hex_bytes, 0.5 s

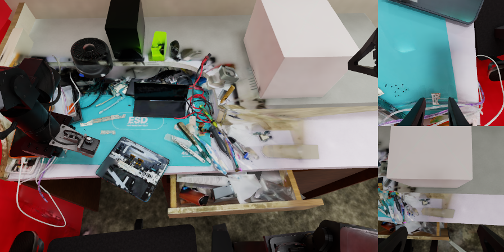R 334 241 265, -5 86 52, 100 0 10, 92. L -293 516 210, -1 100 -3, -23 -3 -97, 31. Camera 556, 4 87 48, 100 -5 0

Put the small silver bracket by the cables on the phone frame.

8008008008008008000007FF7FF8027EE8047F6A93
